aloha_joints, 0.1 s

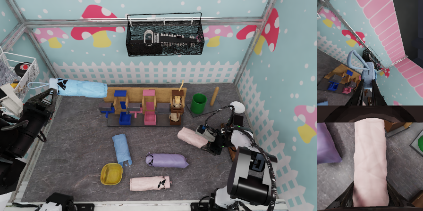R joints -18 86 47 -41 -35 -79, 284 -297 57, 31 48 -82, 89 -46 6, 58. L joints -12 42 69 -22 1 -53, 256 248 469, 97 -22 7, -19 -57 80, 16. Camera -116 -70 882, 61 0 -79, -1 -100 0
[-0.207, 0.740, 1.200, -0.386, 0.019, -0.934, 0.17, -0.321, 1.496, 0.821, -0.713, -0.602, -1.377, 0.61]

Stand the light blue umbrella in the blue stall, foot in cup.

[-0.198, 0.705, 1.213, -0.329, 0.001, -0.927, 0.00, -0.341, 1.548, 0.788, -0.704, -0.538, -1.370, 0.18]
